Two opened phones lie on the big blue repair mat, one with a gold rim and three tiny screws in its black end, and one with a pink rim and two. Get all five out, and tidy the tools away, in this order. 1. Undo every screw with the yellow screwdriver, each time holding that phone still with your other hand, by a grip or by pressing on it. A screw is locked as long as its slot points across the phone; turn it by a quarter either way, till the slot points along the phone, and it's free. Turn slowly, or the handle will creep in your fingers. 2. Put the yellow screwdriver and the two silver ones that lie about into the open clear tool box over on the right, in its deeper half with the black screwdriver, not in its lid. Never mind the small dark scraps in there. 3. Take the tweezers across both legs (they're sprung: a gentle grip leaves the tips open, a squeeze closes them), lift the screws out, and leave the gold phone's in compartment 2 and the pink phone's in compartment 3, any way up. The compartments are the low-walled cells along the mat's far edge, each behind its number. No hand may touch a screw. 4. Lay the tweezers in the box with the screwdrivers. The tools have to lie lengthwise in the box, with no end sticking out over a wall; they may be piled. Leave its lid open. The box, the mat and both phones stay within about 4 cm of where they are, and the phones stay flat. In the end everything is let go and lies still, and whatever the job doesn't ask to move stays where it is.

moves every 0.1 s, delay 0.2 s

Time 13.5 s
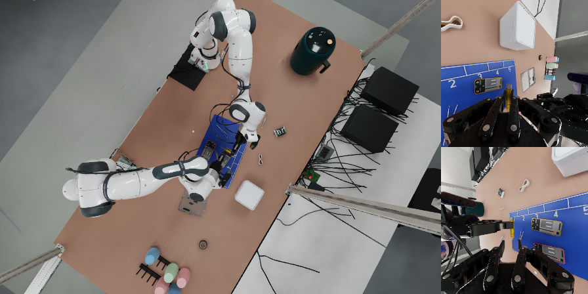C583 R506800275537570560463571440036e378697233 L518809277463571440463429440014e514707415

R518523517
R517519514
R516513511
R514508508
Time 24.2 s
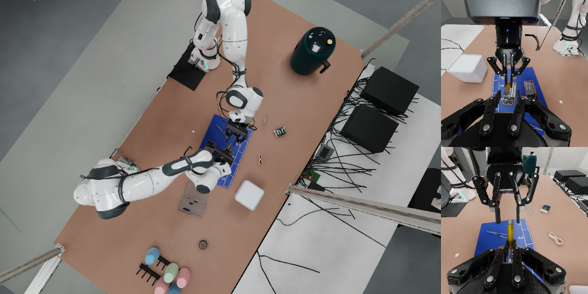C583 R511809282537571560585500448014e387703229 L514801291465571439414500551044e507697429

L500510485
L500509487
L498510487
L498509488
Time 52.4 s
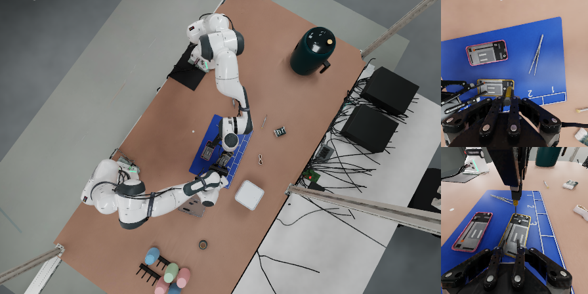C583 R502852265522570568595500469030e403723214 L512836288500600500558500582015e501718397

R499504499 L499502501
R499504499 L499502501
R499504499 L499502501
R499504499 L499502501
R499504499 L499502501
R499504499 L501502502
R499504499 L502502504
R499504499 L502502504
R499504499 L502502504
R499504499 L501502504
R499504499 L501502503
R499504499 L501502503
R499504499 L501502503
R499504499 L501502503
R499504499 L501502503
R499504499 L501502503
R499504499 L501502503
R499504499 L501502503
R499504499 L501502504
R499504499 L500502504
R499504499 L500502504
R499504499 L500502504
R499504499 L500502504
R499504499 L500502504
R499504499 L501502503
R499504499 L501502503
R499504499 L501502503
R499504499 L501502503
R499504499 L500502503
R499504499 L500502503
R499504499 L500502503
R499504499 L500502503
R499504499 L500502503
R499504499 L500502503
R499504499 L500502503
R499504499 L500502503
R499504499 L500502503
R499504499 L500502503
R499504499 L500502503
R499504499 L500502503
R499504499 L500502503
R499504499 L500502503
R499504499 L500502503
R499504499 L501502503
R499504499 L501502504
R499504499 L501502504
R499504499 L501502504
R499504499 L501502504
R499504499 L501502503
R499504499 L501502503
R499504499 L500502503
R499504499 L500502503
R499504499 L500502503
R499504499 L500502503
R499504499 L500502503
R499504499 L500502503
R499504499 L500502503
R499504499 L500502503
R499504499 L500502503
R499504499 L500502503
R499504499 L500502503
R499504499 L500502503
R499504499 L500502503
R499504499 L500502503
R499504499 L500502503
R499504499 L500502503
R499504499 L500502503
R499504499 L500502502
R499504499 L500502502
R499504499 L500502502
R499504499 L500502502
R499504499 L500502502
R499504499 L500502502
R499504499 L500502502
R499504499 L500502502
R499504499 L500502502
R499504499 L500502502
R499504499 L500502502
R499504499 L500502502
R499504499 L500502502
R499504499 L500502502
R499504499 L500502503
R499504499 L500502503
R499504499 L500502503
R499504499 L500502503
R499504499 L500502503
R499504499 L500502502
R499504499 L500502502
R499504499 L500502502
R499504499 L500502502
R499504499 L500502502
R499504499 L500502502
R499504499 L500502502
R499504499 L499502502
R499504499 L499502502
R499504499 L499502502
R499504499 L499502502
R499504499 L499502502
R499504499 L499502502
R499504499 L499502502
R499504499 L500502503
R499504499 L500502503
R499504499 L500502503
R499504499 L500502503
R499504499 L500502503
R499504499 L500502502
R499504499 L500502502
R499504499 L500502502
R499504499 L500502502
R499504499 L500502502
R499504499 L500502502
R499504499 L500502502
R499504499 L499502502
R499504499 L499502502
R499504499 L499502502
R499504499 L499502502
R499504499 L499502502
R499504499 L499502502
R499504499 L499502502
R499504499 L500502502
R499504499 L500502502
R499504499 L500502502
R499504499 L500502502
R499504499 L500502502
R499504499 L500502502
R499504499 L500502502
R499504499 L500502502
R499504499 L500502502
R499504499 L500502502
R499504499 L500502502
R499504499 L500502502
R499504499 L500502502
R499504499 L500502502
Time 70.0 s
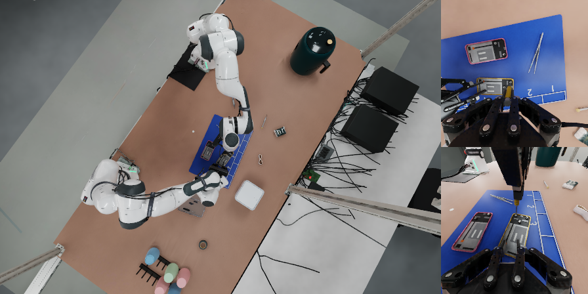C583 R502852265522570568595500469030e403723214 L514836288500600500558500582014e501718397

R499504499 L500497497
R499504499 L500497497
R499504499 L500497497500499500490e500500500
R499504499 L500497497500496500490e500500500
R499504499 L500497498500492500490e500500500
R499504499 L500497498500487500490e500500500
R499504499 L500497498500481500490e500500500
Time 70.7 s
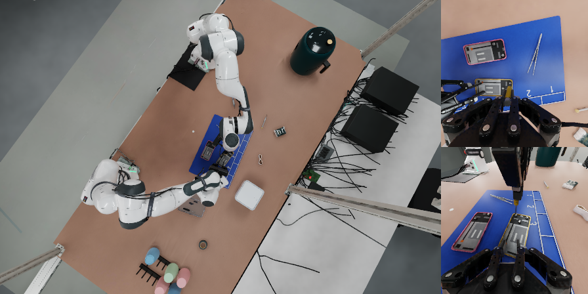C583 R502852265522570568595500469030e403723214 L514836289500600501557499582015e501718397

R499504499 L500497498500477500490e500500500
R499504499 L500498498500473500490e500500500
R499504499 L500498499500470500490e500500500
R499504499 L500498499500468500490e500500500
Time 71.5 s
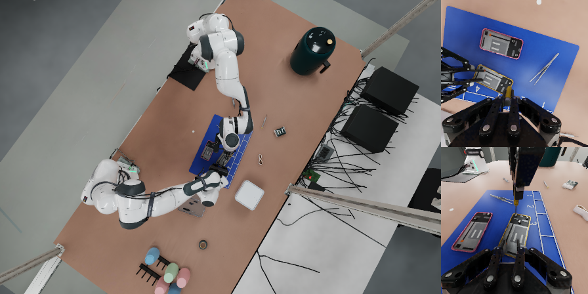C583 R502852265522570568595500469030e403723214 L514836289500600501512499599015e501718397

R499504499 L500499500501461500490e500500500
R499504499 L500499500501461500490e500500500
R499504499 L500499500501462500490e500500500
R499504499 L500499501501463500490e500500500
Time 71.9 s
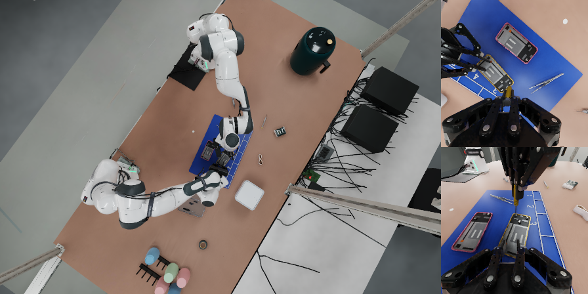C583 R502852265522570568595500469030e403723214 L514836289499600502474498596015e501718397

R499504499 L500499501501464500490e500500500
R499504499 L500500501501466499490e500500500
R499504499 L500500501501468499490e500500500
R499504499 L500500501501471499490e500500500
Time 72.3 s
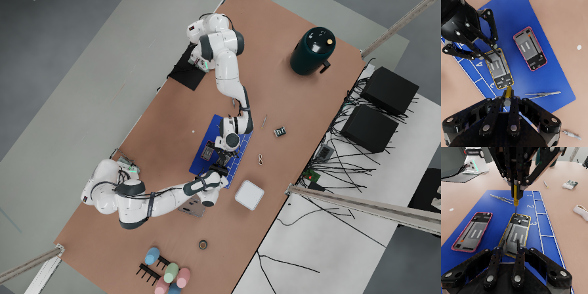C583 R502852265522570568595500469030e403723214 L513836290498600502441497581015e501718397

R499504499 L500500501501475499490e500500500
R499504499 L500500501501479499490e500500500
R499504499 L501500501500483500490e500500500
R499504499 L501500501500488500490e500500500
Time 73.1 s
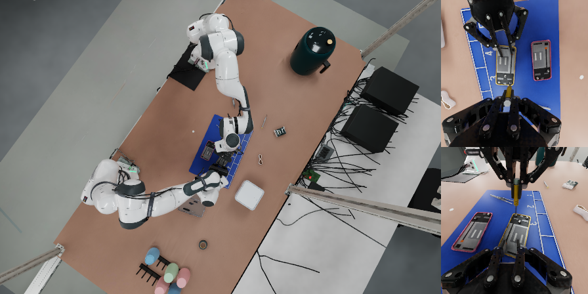C583 R502852265522570568595500469030e403723214 L513836290497600503416496553015e501718397

R499504499 L501500500500497499490
R499504499 L501500500500497499490
R499504499 L501500500500497499490
R499504499 L501500500500497499490
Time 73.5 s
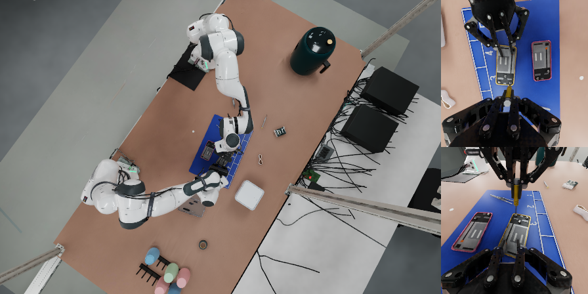C583 R502852265522570568595500469030e403723214 L513836290497600503415496553015e501718397

R499504499 L501500500500497499490
R499504499 L501500500500497499490
R499504499
R499504499
R499504499
R499504499
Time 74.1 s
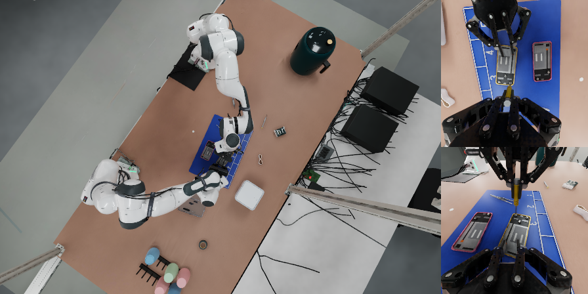C583 R502852265522570568595500469030e403723214 L513836290497600503414496551015e501718397

R499504499 L501498500
R499504499 L501496500
R499504499 L501493500
R499504499 L501490500
R499504499 L501487500
R499504499 L500484500
R499504499 L500481499
R499504499 L499478497
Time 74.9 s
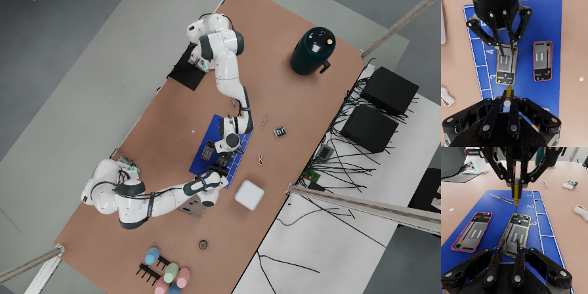C583 R502852265522570568595500469030e403723214 L514836291498600503414496550014e501718397

R499504499 L499477496
R499504499 L498477496
R499504499 L498478496
R499504499 L498479495
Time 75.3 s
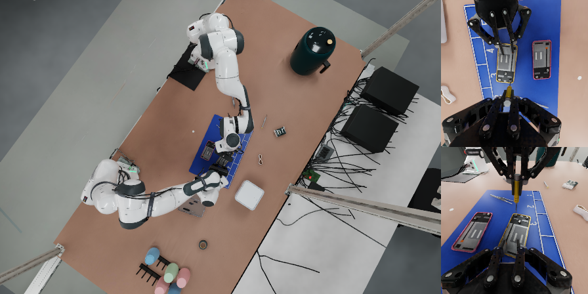C583 R502852265522570568595500469030e403723214 L514834291498600504414496550014e501717398

R499504499 L497481494499495500490
R499504499 L496483492499489500490
R499504499 L495485489498477499490
R499504499 L494486486498469499490
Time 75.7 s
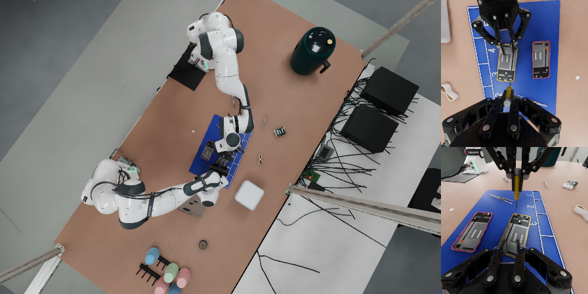C583 R502852265522570568595500469030e403723214 L514832291498600504411496546014e500716398

R499504499 L493486483498459499490
R499504499 L493486481498453499490
R499504499 L493487479498449499490
R499504499 L494489477498447499490
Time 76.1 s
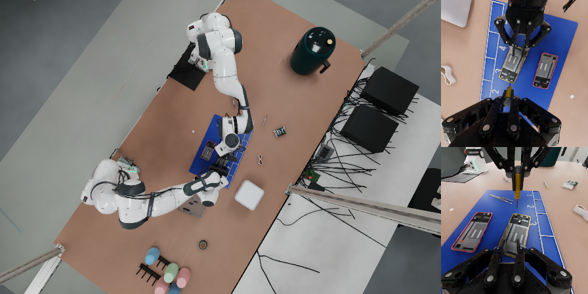C583 R502852265522570568595500469030e403723214 L513830289499600504400499509014e498716397

R499504499 L494494477497447499490
R499504499 L494498476497446499490
R499504499 L495502480497451500490
R499504499 L496503483497456500490
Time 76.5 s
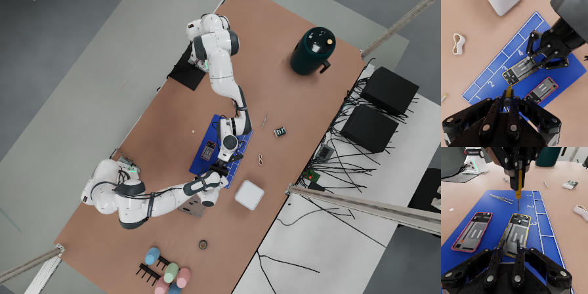C583 R502852265522570568595500469030e403723214 L512829287500600503408501460014e494717396

R499504499 L498504485497468500490
R499504499 L499505486497476500490
R499504499 L499504486497486501490
R499504499 L498503485497493501490
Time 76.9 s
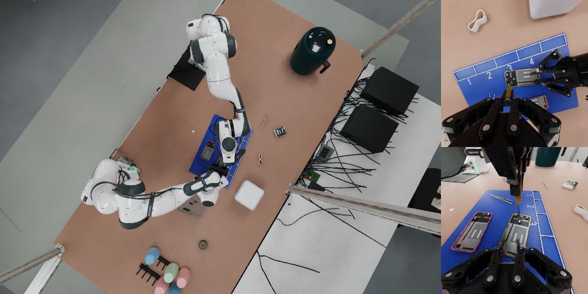C583 R502852265522570568595500469030e403723214 L511832285501600503434503425014e492719393

R499504499 L498502485496497501490
R499504499 L498502485496499500490
R499504499 L498500485496500500490
R499504499 L498499485496500500490
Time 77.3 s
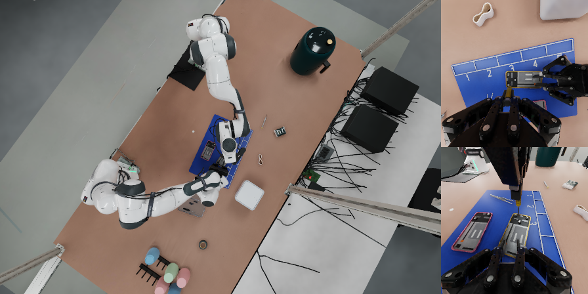C583 R502852265522570568595500469030e403723214 L511834286500600504441503419014e491721392

R499504499 L498497485496500500490
R499504499 L499497485496500500490
R499504499 L499497485496500500490
R499504499 L499497485496500500490
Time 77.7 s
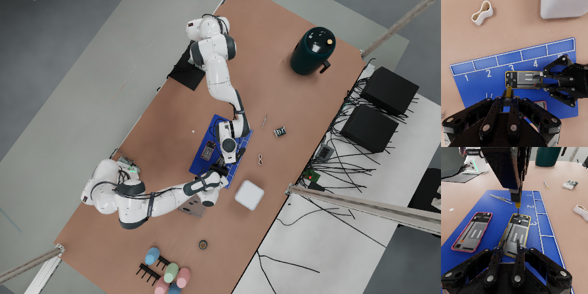C583 R502852265522570568595500469030e403723214 L511835286500600504441503419014e491721392

R499504499 L499497485496500501490
R499504499 L499497485496500501490
R499504499 L498498488497500501490
R499504499 L498498490497500500490
R499504499 L498498491
R499504499 L498497491
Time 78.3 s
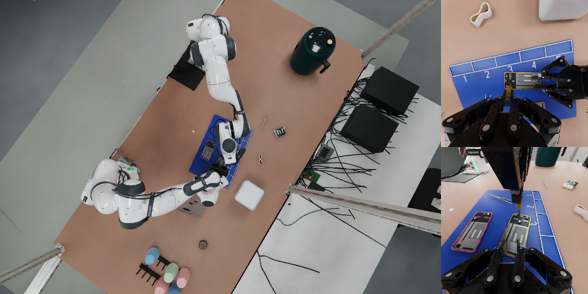C583 R502852265522570568595500469030e403723214 L511835284500600503441502419014e491722392

R499504499 L499497492
R499504499 L499497492
R499504499 L499497492
R499504499 L499497492
R499504499 L499497492
R499504499 L499497492
R499504499 L499498493
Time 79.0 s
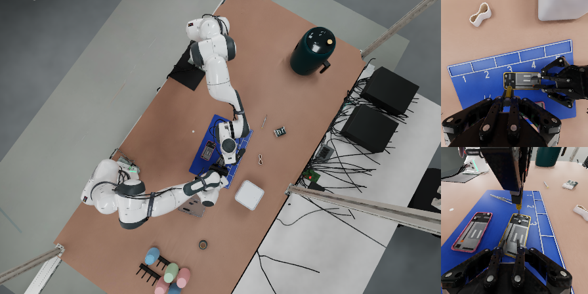C583 R502852265522570568595500469030e403723214 L511835284500600502441502419015e491722392

R499504499 L499499495
R499504499 L499500497
R499504499
R499504499
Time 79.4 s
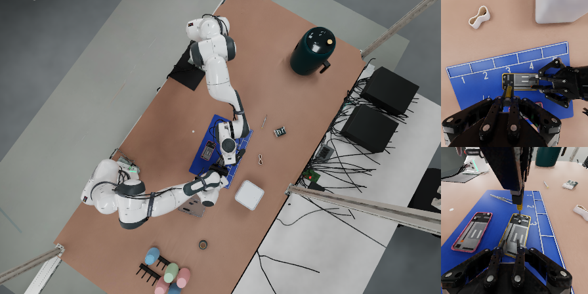C583 R502852265522570568595500469030e403723214 L511835282501600501441501419015e491722392

R499504499
R499504499
R499504499
R499504499
R499504499
R499504499
R499504499
R499504499 L500501500
R499504499
R499504499 L500502500
R499504499
R499504499
R499504499 L500502500
R499504499
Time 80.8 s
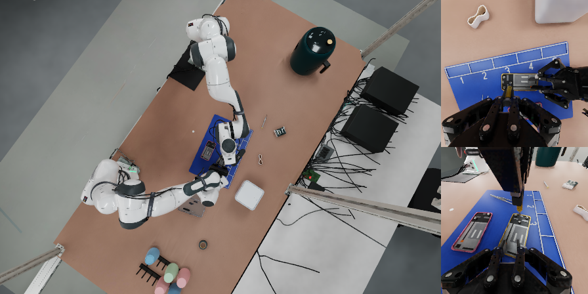C583 R502852265522570568595500469030e403723214 L511835282500600500441500419015e491722391

R499504499
R499504499 L500502500
R499504499
R499504499
R499504499
R499504499
R499504499
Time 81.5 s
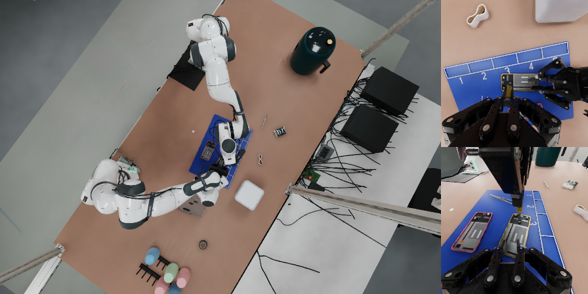C583 R502852265522570568595500469030e403723214 L511836282500600500441500419015e491723391

R499504499
R499504499
R499504499
R499504499
R499504499
R499504499
R499504499
R499504499
R499504499
R499504499 Le501500500
R499504499 L500500500500503500490e501500500
R499504499 L500500500500507500490e501500500
R499504499 L501500501500513500490e501500500
R499504499 L501500501500518500490e501500500
R499504499 L501500501501522500490e501500500
R499504499 L501500501501526500490e501500500
R499504499 L502500501501529500490e501500500
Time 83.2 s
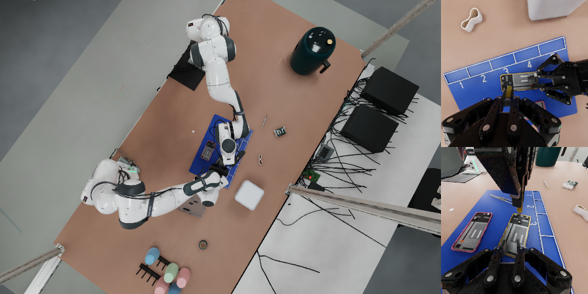C583 R502852265522570568595500469030e403723214 L511836282500600500432500427015e491723391

R499504499 L502500501501532500490e501500500
R499504499 L502500501501534499490e501500500
R499504499 L502500501501536499490e500500500
R499504499 L502500501501538499490e500500500
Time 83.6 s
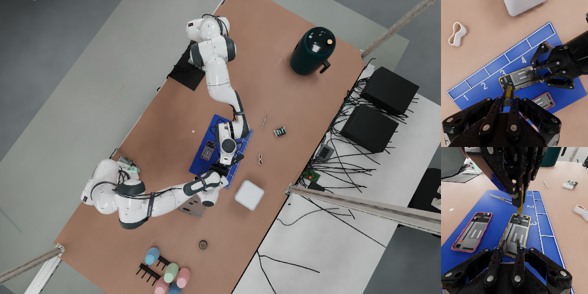C583 R502852265522570568595500469030e403723214 L511836282501600500411501454015e491723391

R499504499 L502500501501539499490e500500500
R499504499 L502500501501539499490e500500500
R499504499 L502500501502539499490e500500500
R499504499 L502500501502538499490e500500500
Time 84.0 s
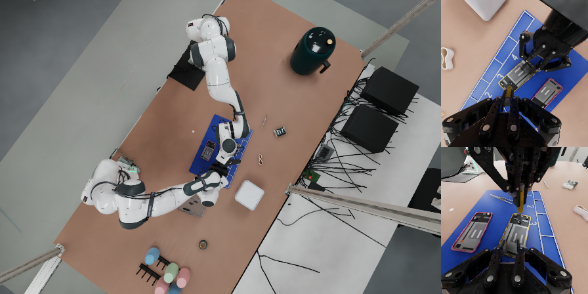C583 R502852265522570568595500469030e403723214 L512836282501600501401501486015e491723391

R499504499 L502500501502537498490e500500500
R499504499 L502501501502535498490e500500500
R499504499 L502501501502534498490e500500500
R499504499 L502500501502532498490e500500500
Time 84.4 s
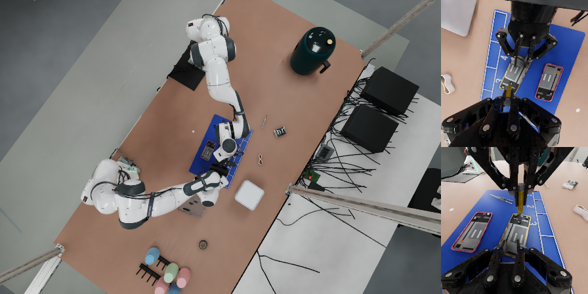C583 R502852265522570568595500469030e403723214 L512836282502600501404501528015e491723391

R499504499 L503500501502529498490e500500500
R499504499 L503500501502525498490e500500500
R499504499 L503500501501521498490e500500500
R499504499 L503500501501517498490e500500500
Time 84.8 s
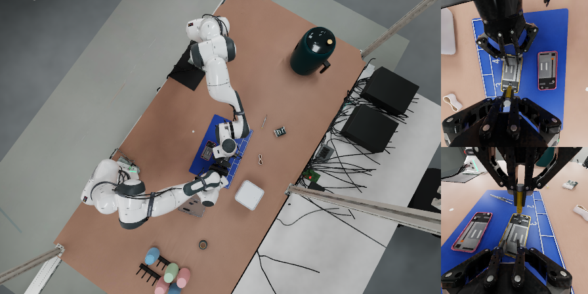C583 R502852265522570568595500469030e403723214 L512836282502600501415501552015e491723391

R499504499 L503500501501512498490e500500500
R499504499 L503500502501508498490e500500500
R499504499 L503500502501505498490
R499504499 L503500502501504498490
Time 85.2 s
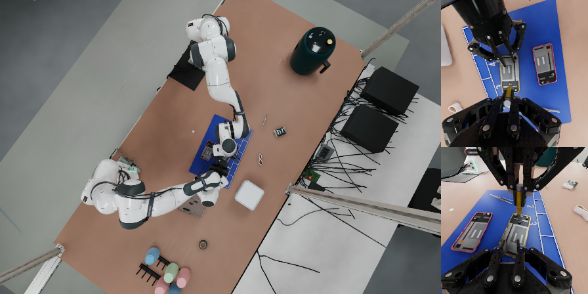C583 R502852265522570568595500469030e403723214 L512836281502600501423501564015e491723391

R499504499 L503500502501503498490
R499504499 L503500502501503498490
R499504499 L503500502501502498490
R499504499 L503500502501502498490
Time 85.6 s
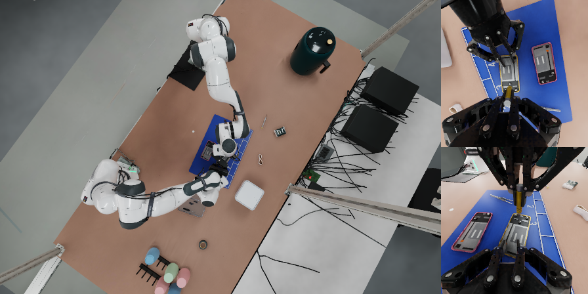C583 R502852265522570568595500469030e403723214 L512836281502600501424501565015e491723391

R499504499 L503500502501502498490
R499504499 L503500502501502498490
R499504499 L503500502501502498490
R499504499 L503500502501502498490
R499504499 L503500502501502498490
R499504499 L502500501
R499504499
R499504499
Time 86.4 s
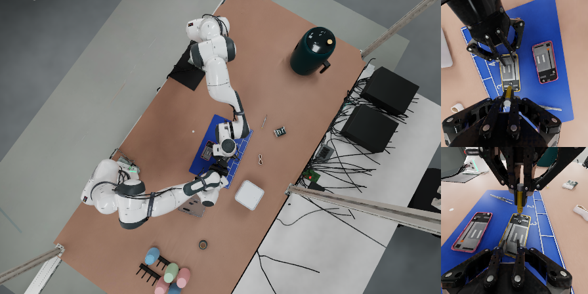C583 R502852265522570568595500469030e403723214 L513836282504600501425502567015e491723391

R499504499
R499504499
R499504499
R499504499 L501498501
R499504499 L501496501
R499504499 L500493501
R499504499 L500490501
R499504499 L500488501
R499504499 L500487502
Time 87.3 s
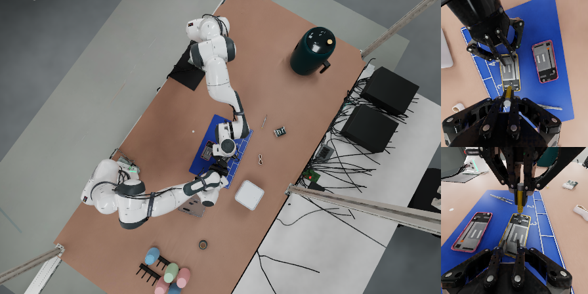C583 R502852265522570568595500469030e403723214 L513836281504600501426502567015e491723391

R499504499 L500486503
R499504499 L499485504
R499502499 L499484505
R499500499 L499484506
